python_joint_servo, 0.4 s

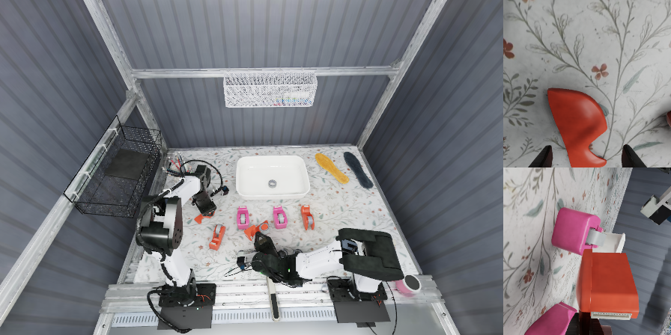R joints 82 103 39 24 55 -65, 188 42 81, 87 32 -39, 31 27 91, 9. L joints -6 102 69 -52 1 52, 325 266 48, 4 -2 -100, -85 -52 -2, 53. Camera -121 66 886, 63 0 -77, -2 -100 -1
right.servo_j([1.424, 1.792, 0.679, 0.420, 0.956, -1.138])
right.gripper.move(0.009)
left.servo_j([-0.111, 1.779, 1.198, -0.906, 0.016, 0.902])
left.gripper.move(0.053)

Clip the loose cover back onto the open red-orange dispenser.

right.gripper.move(0.000)
left.servo_j([-0.113, 1.806, 1.202, -0.925, -0.004, 0.911])
left.gripper.move(0.054)
